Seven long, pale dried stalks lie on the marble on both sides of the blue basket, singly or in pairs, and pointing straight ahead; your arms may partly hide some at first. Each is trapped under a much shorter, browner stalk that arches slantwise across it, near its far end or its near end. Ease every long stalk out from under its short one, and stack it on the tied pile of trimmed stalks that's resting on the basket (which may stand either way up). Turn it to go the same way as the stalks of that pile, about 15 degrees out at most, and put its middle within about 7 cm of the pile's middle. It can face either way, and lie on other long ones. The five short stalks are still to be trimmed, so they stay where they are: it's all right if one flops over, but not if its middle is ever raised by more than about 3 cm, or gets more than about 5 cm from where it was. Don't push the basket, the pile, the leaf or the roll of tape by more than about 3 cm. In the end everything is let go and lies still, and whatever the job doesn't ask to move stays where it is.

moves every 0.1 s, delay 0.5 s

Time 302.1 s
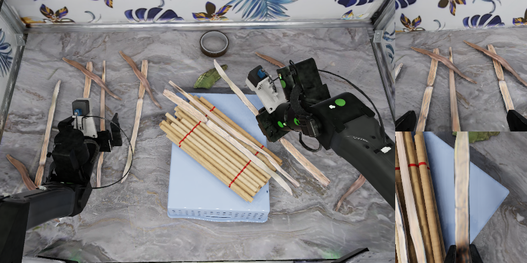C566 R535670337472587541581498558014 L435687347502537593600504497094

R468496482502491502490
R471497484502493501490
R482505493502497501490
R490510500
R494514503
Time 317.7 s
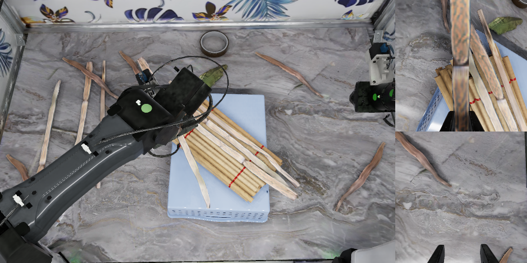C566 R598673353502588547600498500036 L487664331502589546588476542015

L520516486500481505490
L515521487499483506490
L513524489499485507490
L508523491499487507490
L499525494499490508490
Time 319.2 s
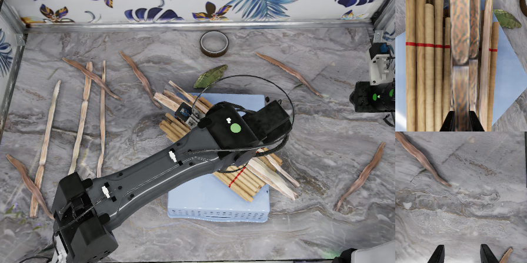C566 R598673353502588547600498500036 L512669323492587548560466573015

L489515499499500508490
L488515498499500509490
L488513498499500509490
L488513497499500509490
L490512498498500508490
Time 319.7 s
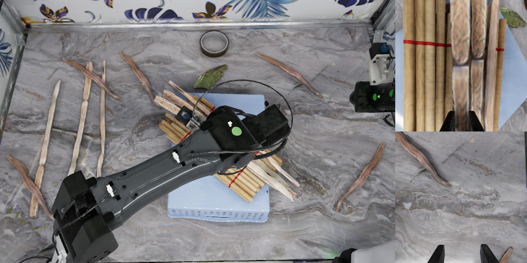C566 R598673353502588547600498500036 L512672324491587548560466573015

L492510498498500506490
L494508498498500505490
L496506498499500503490
L498503499
hold
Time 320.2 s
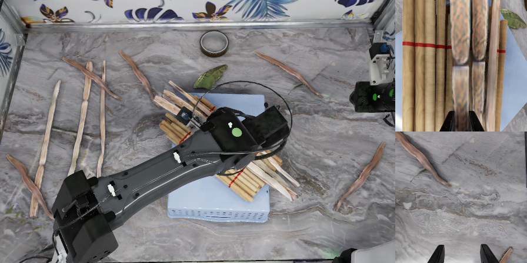C566 R598673353502588547600498500036 L511673324490587548560467573015

hold
hold
hold
L501500500500500500514
L501500500500500500513
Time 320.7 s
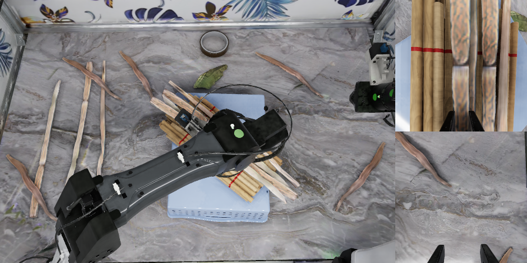C566 R598673353502588547600498500036 L509676323485587547561471573015

L501499500500500499511
L501498500
L501498500
L501498500
L498488502
L495477503
L483471509500502500500
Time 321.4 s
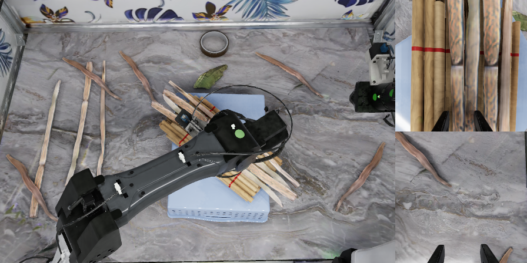C566 R598673353502588547600498500036 L509676323485587547562471573026

L472469513499505501500
L461470516498506502500
L455472517498508501506
L455477515498510501506
L458484514497513502500
L462488516497514501500
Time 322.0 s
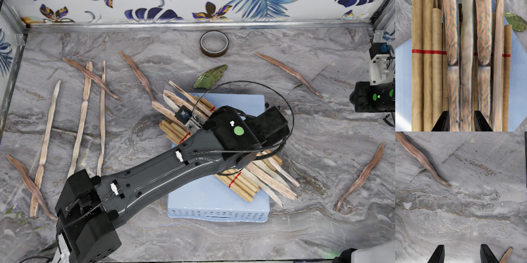C566 R598673353502588547600498500036 L508673324485587547563472572026

L465490518498516501500
L465491518498516500500
L479490513500513499500
L480492514500514498507
L477495515501515499507
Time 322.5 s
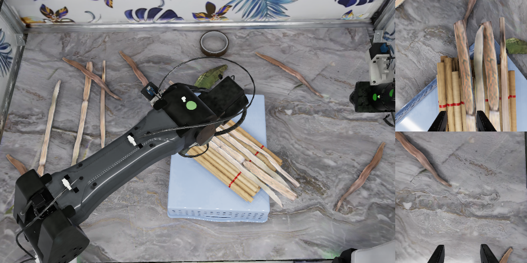C566 R598673353502588547600498500036 L489666331482587545569479569032

L469498517500517500500
L464500521501516500500
L467501522502518500500
L471504521503519500500
L474508521503520500500
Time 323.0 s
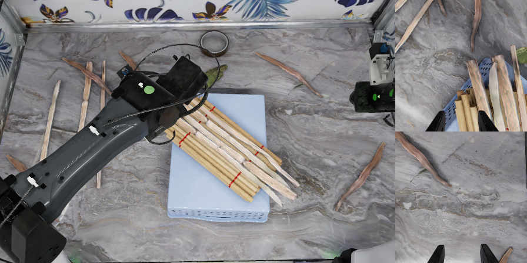C566 R598673353502588547600498500036 L475666337484589543579485560036

L475510522504519499500
L476511524505519499500
L478513524506519499500
L480514524508519499500
L481515525508518499500
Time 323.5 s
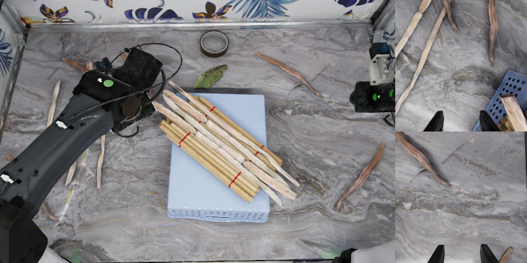C566 R598673353502588547600498500036 L458671342485590540588494547038

L482517525509517499500
L483519527509516499500
L483524526508516500500
L486528525507514500500
L490528523507512499500
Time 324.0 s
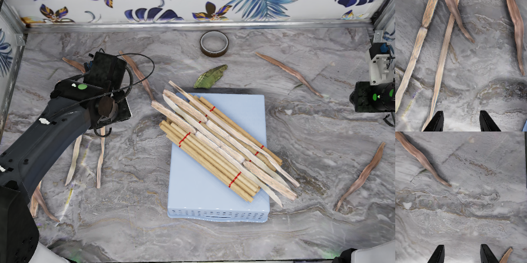C566 R598673353502588547600498500036 L444683346488591539595499531038

L494523521507510498500
L497515519508508497500
L500510518508505497500
L502508515507504496500
L503508513506503496500
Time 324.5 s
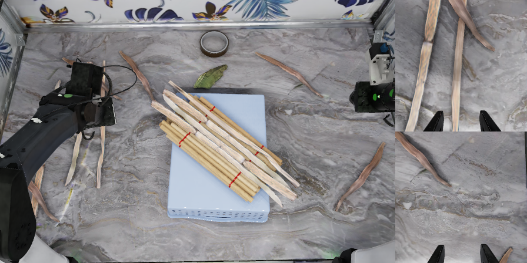C566 R598673353502588547600498500036 L434695350491590542598502517038

L503508510506502496500
L502507509505501496500
L502507509505501496500
L502506510505501496500
L502507509505501496500
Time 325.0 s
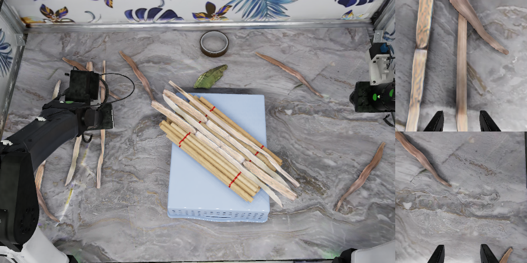C566 R598673353502588547600498500036 L432702353492590544599503511038

L502504508505501497500
L502501508505501497500
L502498508505501497500
L502497508504501497500
L502498508504501497500
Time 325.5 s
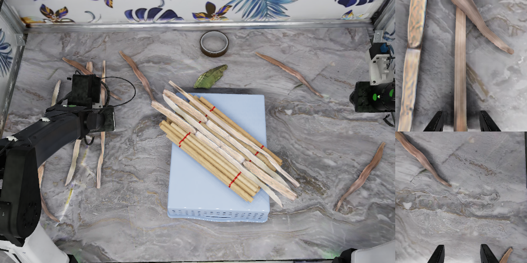C566 R598673353502588547600498500036 L432706353493589544599503510038

L502498506503501497500
L501499504502501498500
L501500502
hold
hold
